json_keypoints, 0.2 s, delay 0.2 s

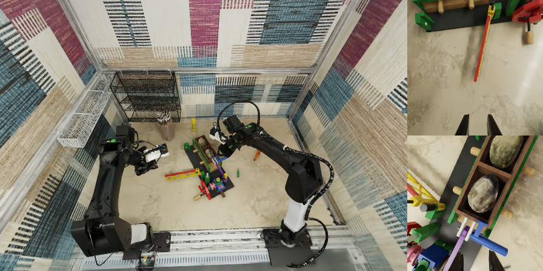R 360 -38 162, 19 41 -89, 78 -62 -12, 26. L 258 264 231, 23 -37 -90, -94 -34 -10, 18. Camera -111 61 889, 62 -2 -78, -3 -100 0
{"right": {"points": [337.8, -86.9, 269.6, 342.3, -23.9, 165.0, 378.1, -52.6, 159.5]}, "left": {"points": [230.7, 309.2, 338.7, 240.6, 257.8, 229.0, 276.4, 270.8, 232.8]}}

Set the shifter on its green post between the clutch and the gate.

{"right": {"points": [339.7, -118.5, 270.6, 365.9, -65.2, 163.7, 388.6, -106.9, 159.1]}, "left": {"points": [267.2, 291.0, 314.0, 297.0, 268.8, 198.3, 327.5, 289.7, 208.5]}}
